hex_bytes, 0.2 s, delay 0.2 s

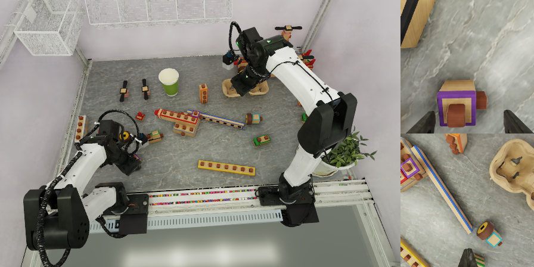R 129 639 516, -20 96 21, 76 2 65, 0. L -280 812 305, 18 97 15, 72 -2 -70, 65. Camera 844, -2 88 47, 100 2 0

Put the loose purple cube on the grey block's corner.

800800800800800800FFF8077FF83580B80E807464
